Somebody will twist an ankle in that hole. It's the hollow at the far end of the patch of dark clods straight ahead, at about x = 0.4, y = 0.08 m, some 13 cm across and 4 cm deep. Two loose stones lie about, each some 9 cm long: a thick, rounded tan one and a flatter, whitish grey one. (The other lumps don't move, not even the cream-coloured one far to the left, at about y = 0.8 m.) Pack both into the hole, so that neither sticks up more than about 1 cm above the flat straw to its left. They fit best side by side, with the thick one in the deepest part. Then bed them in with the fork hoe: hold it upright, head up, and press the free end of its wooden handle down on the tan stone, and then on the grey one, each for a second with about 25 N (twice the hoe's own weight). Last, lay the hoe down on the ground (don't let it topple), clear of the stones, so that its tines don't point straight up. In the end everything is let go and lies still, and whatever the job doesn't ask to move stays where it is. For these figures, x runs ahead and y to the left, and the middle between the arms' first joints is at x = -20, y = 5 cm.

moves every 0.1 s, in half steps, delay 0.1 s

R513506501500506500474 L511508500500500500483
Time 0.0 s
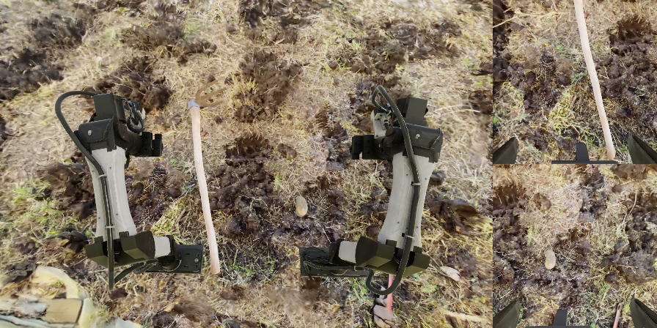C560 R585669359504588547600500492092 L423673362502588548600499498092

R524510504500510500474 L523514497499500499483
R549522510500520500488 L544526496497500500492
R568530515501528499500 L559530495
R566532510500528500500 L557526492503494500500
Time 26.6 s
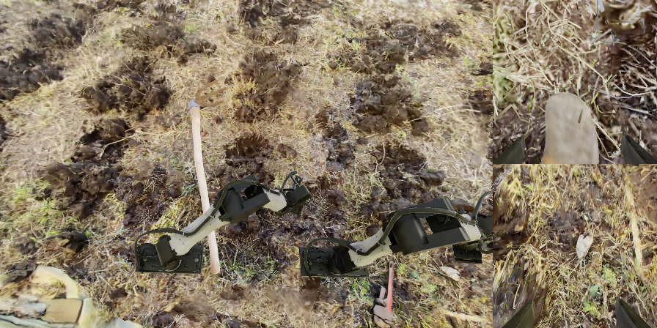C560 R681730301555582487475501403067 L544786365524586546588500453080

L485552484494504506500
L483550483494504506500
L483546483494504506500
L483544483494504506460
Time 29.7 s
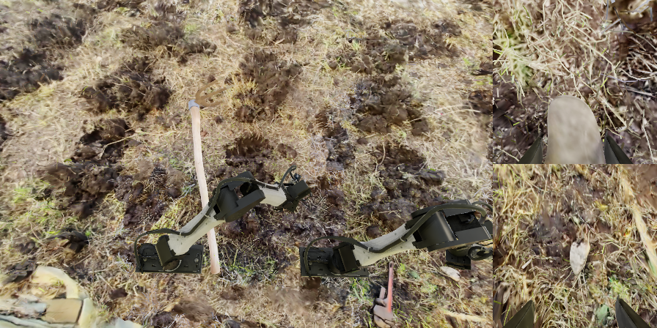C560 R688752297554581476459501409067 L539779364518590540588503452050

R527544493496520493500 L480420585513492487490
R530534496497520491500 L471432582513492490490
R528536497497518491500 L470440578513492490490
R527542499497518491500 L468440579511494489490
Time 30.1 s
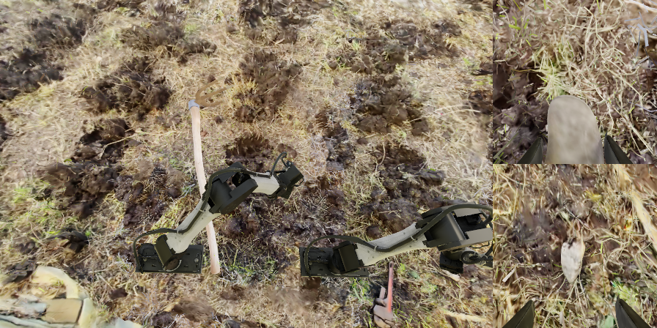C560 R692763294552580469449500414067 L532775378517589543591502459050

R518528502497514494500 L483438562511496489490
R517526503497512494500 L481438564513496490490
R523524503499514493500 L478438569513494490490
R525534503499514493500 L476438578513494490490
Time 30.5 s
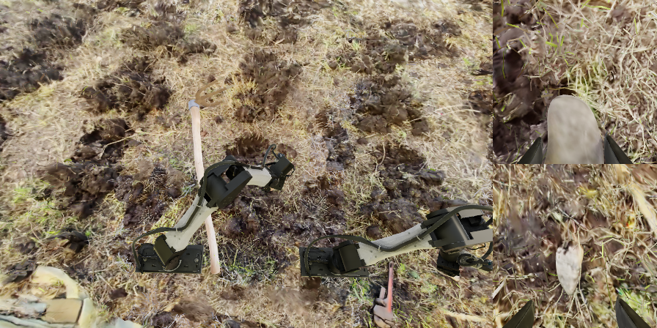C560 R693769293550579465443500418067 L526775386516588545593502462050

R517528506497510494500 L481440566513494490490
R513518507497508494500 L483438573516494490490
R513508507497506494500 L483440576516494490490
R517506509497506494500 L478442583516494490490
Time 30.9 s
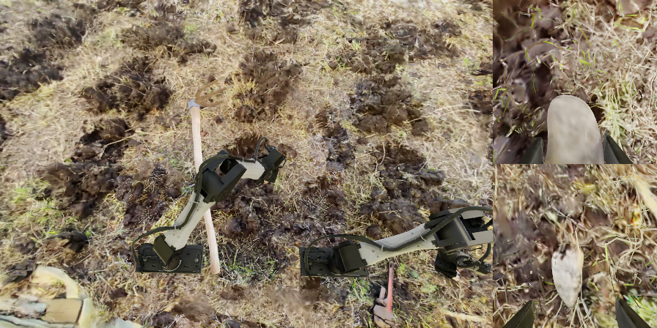C560 R695774292549579462439500421067 L519775394515587547594502467050

R513506510499504496500 L487442575516496490490
R510502510 L485444582516494490490
R506498511 L483450582514494492490
R507496510 L478456589514494492490
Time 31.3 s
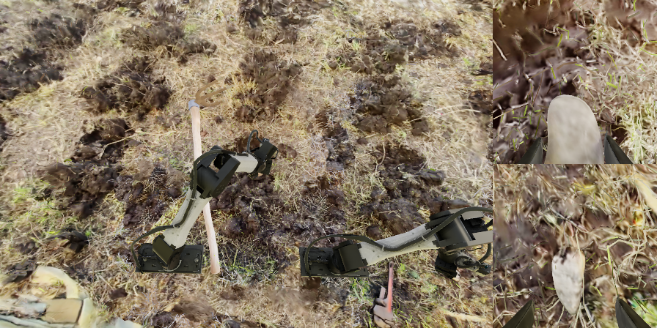C560 R696775292549578462438501422067 L513773404514585550596501471050

R507496510 L481468569511496494490
R507496510 L474486568510496499490
R507496510 L473496569510494499490
R507496510 L473498578511494497490
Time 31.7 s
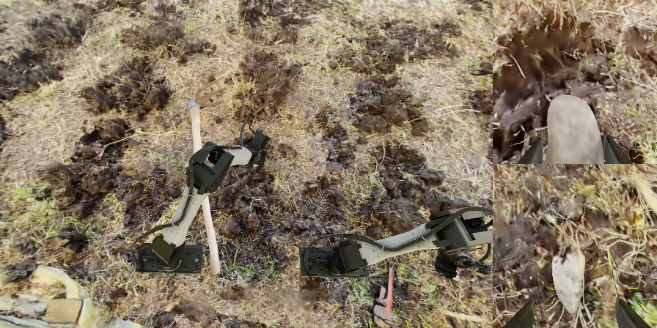C560 R696775292549578462437501422067 L507771414513584553597500475050

R506498511 L466506582511492497490
R503500509 L466512585513492496490
R500500503 L468518579513494496490
R500500500 L483508556510498499490
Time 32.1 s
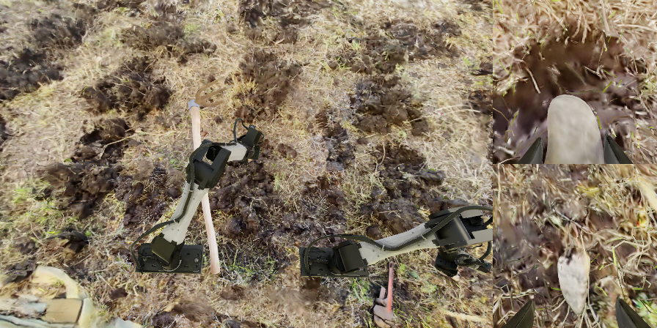C560 R697775293550577461438501422067 L500777425511582556598500481050

L488504551510498499490
L494498554511498497490
L494496554511498497490
L488496551511496497490
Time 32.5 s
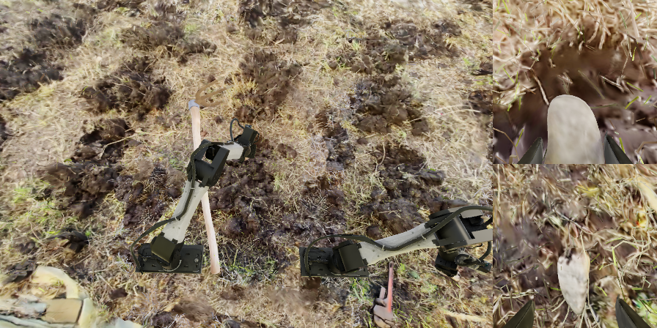C560 R697775293550577461438501422067 L496783430509582557598501483050

L490494547510496496490
L494490542510498496490
L501484538510500496490
L503482537511500497490
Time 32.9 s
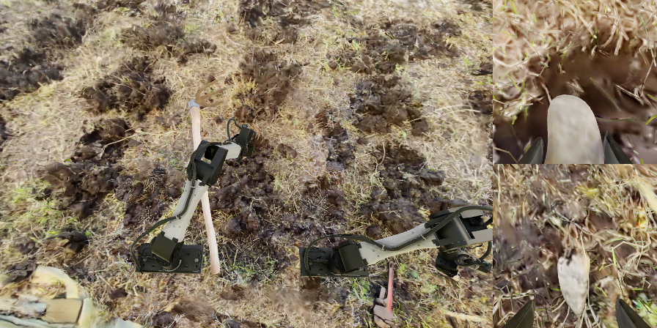C560 R697775293550577461437501422067 L493787434508582557599501485050

L503480537511500497490
L501482535510498499490
L498482535509498497490
L500480531509498497490
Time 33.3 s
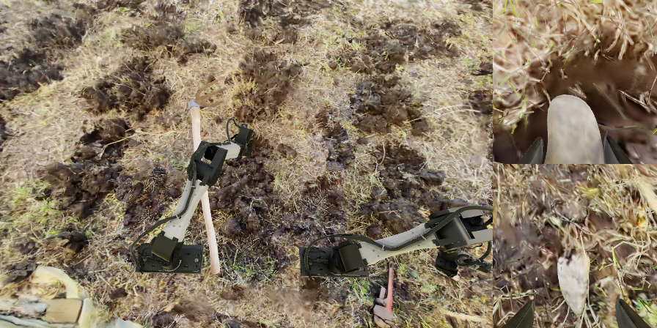C560 R697775293550577461437501422067 L493788436508581558599501485050

L501478527507500499490
L506476523507500499490
L507476521507500499490
L506476520507500499490
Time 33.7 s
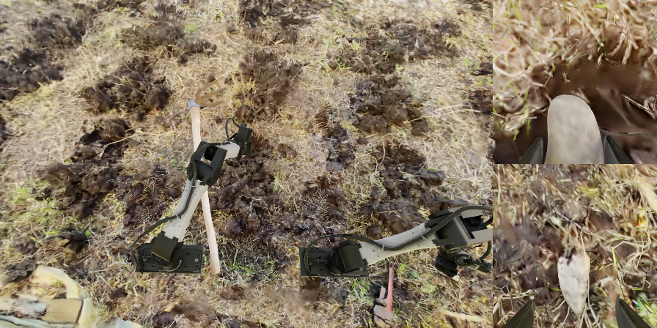C560 R697775293550577461437501422067 L492789437508580559599500486050

L506476520507500499490
L506476520507500499490
L507476518507500499490
L506476520507500499490
L506478517507500499490
L504480516
L504480516
L504480516
L504480516
L504480516
L504480516
L504480516
L504480516
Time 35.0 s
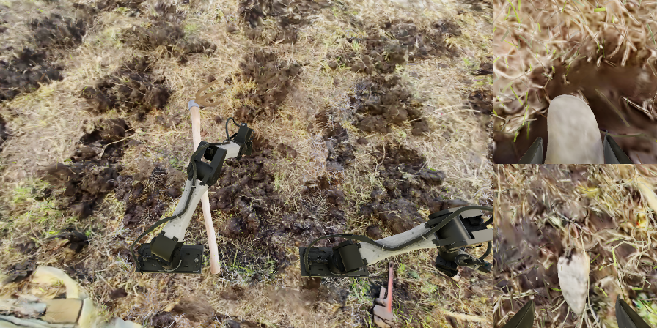C560 R697775293550577461437501422067 L493788438509580560599500485050

L503484511
L501488507
L499492504
L499492504
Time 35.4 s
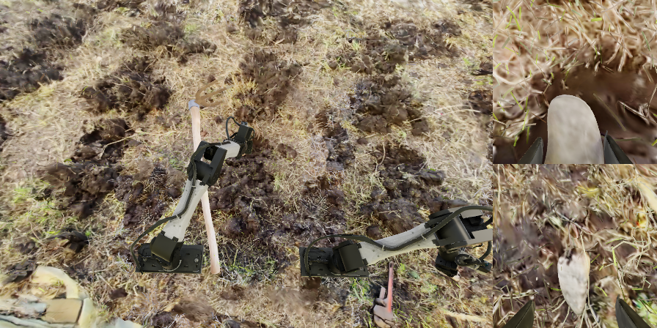C560 R697775293550577461437501422067 L493787439509579561599500485050

L499492504
L499492504
L499492504
L500498506
L500504508
L501508510
L499520507
L494524500
L494530497
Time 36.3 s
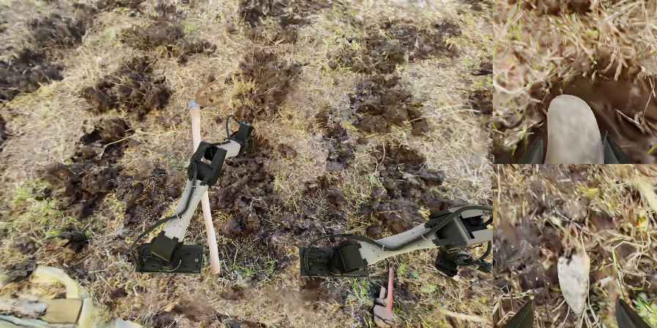C560 R697775293550577461437501422067 L494786441510578562599499485050

L494528500
L496528501
L496528501
L496530501
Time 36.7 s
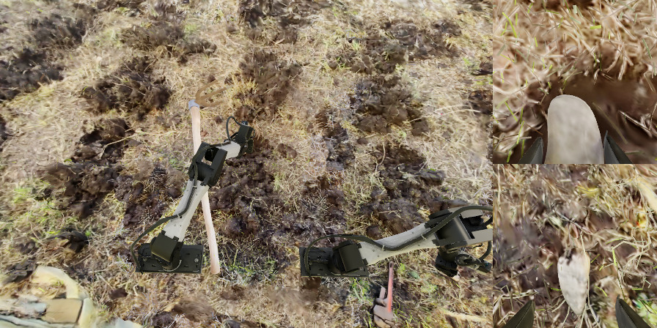C560 R697775293550577461437501422067 L494789442510578562599500485050

L496530501
L496530499
L496532496
L496532496494500503490
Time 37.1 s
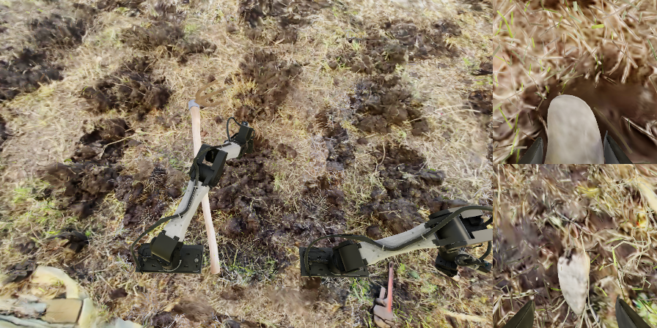C560 R697775293550577461437501422067 L494791443510577563599499485050

L494534494494500503490
L494528494
L494530491
L494530491
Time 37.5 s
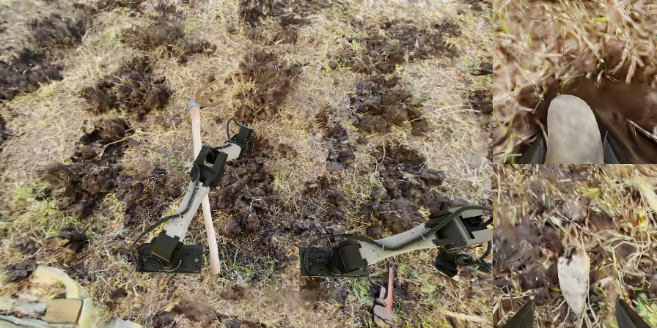C560 R697775293550577461437501422067 L494794444510577563599500485050

L494532491
L494528491
L496528493
L497528494
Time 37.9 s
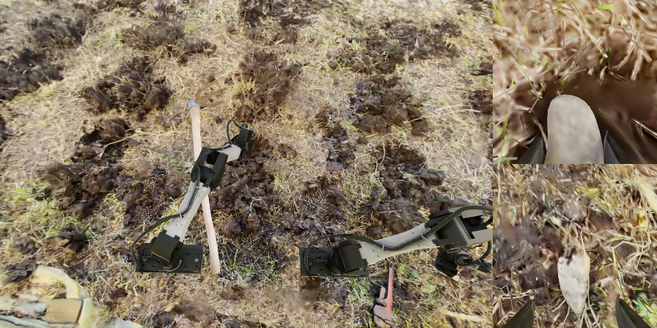C560 R697775293550577461437501422067 L494797444509578562599500485050

L497530494
L496528490
L496530490
L494534489
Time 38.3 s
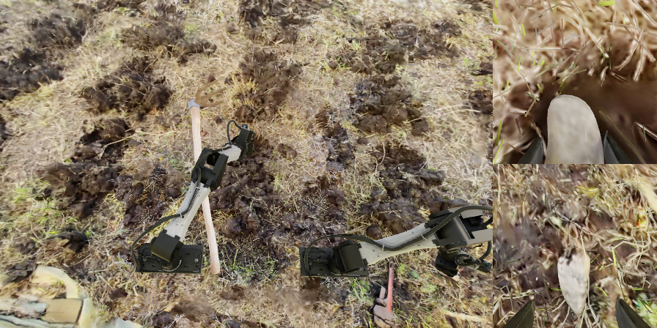C560 R697775293550577461437501422067 L494798444510577563599500485050

L494540489
L500500500500500500490
L500500500
hold
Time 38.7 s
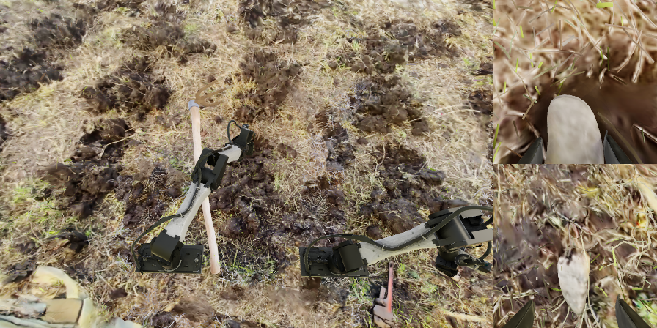C560 R697775293550577461437501422067 L495798445510577563599500485050

hold
L496502496
L493502493497500500490
L492504489496500501490
L489506483494500503490
L500500500500500500490
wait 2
